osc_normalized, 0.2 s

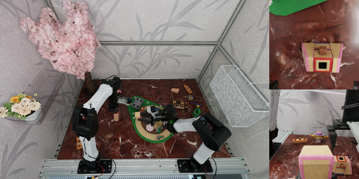R 239 32 181, 0 100 1, 100 0 5, 31. L 349 194 127, 5 -3 -100, -100 0 -5, 91. Camera -128 68 882, 64 -1 -77, -1 -100 0

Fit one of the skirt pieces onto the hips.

[0.000, 0.000, 0.000, 0.000, 0.000, 0.000, 1.00, 0.003, 0.002, 0.000, 0.006, -0.003, 0.004, -1.00]
